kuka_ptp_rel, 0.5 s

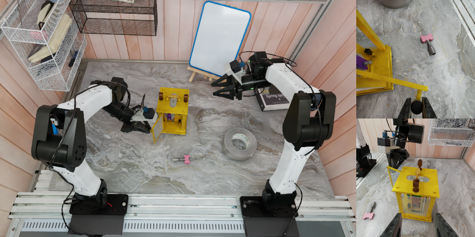R joints 5 112 93 -62 -75 -84, 372 -107 233, -5 97 -25, 100 6 3, 37. L joints -9 96 65 -63 45 95, 254 144 123, -15 -69 -71, -98 22 0, 13. Camera -151 41 839, 54 -2 -84, 1 -100 2

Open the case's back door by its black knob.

R: GRIP(37.3)
L: PTP_REL {A1 0.64, A2 4.07, A3 4.62, A4 -3.72, A5 -0.45, A6 4.54}
L: GRIP(5.8)
